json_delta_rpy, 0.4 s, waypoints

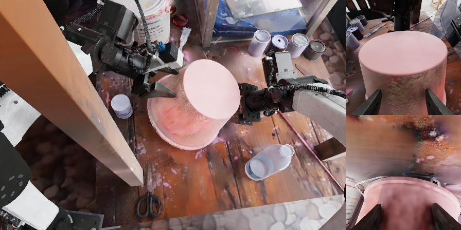R 373 -108 59, 10 62 -78, -97 -12 -22, 70. L 355 54 204, 2 -83 -56, -100 0 -3, 61. Camera 51 18 718, 39 5 -92, 12 -99 0

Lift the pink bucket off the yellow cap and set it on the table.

{"right": {"position": {"x": 42.9, "y": -25.3, "z": 3.7}, "rotation": {"roll": 1.5, "pitch": 0.1, "yaw": 1.2}}, "left": {"position": {"x": 50.1, "y": -56.6, "z": -22.3}, "rotation": {"roll": -8.0, "pitch": 0.4, "yaw": -2.6}, "grip": 0.64}}
